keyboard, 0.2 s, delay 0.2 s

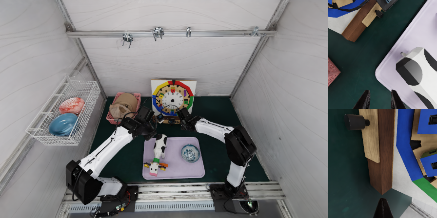R 150 779 542, 4 75 66, 6 -67 74, 0. L -72 676 400, 24 87 43, 62 20 -76, 25. Camera 881, 0 77 64, 100 0 0

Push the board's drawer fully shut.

R> d15 r20 s2 i1 e1 j1
